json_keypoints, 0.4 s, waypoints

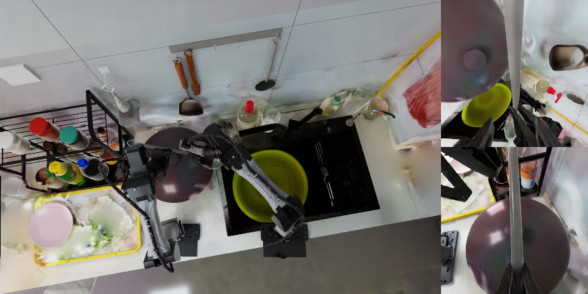R 284 149 264, 7 78 -63, 99 -13 -5, 12. L 259 225 321, 56 -28 -78, 73 -28 63, 47. Camera -4 11 1423, 26 2 -97, 0 -100 -2
{"right": {"points": [274.9, 56.0, 338.6, 267.8, 151.3, 264.3, 299.3, 147.1, 262.7]}, "left": {"points": [191.6, 258.6, 414.3, 283.3, 215.2, 341.9, 234.4, 234.2, 299.8]}}

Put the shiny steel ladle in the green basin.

{"right": {"points": [275.6, 56.6, 336.2, 273.8, 150.6, 261.0, 293.6, 148.0, 259.9]}, "left": {"points": [177.3, 240.8, 380.1, 285.8, 208.7, 328.1, 247.1, 228.4, 277.7]}}
